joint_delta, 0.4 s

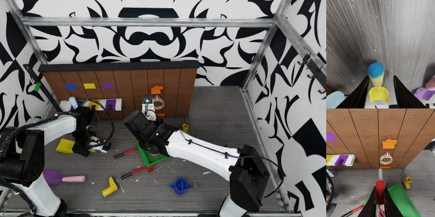R joints 56 94 76 -27 45 34, 339 -17 238, 86 3 -51, 4 -100 0, 16. L joints -9 101 62 -49 -3 91, 301 273 31, 2 6 -100, -99 16 -1, 54. Camera -127 -58 870, 63 -2 -78, 0 -100 2

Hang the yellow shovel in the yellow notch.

R500500500500500500486 L505512490541501510501
